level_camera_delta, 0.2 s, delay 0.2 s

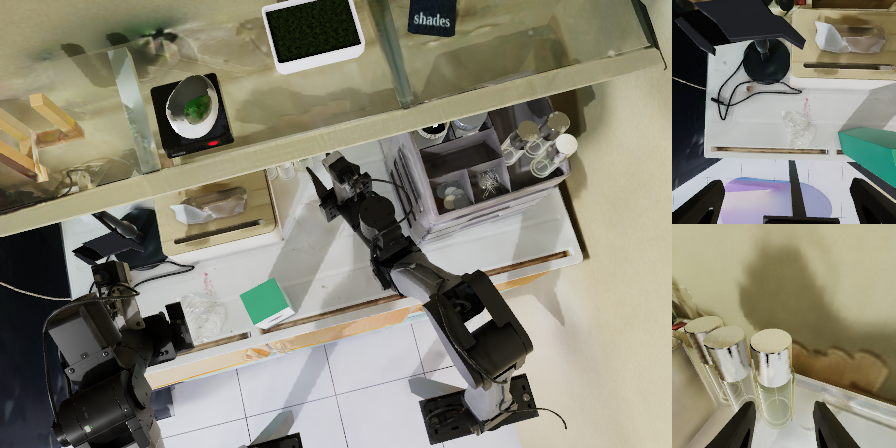R -28 1013 336, -59 18 79, 80 2 60, 42. L -272 837 46, -12 89 43, 96 0 27, 92. Camera 1096, 0 98 22, 100 0 0

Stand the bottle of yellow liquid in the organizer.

R496495500503498500500 L500500500
